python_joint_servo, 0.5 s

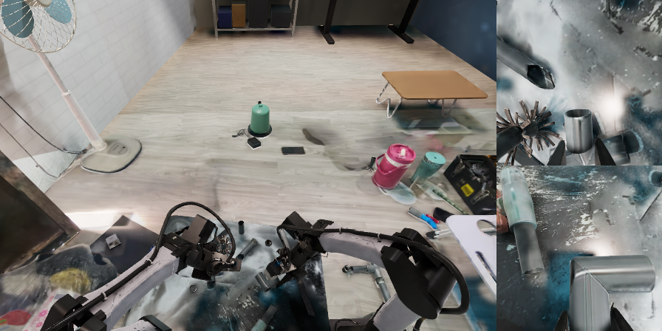R joints 38 97 52 -38 -44 -79, 156 -37 52, -36 61 -71, 86 51 0, 29. L joints -30 72 43 -43 17 71, 196 143 72, 11 -39 -91, -96 19 -20, 19. Camera -84 55 848, 68 -2 -73, -3 -100 0
right.servo_j([0.667, 1.692, 0.908, -0.662, -0.767, -1.381])
right.gripper.move(0.029)
left.servo_j([-0.517, 1.261, 0.742, -0.753, 0.294, 1.246])
left.gripper.move(0.019)

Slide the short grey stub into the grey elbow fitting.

right.gripper.move(0.000)
left.servo_j([-0.568, 1.406, 0.794, -0.621, 0.450, 1.640])
left.gripper.move(0.008)
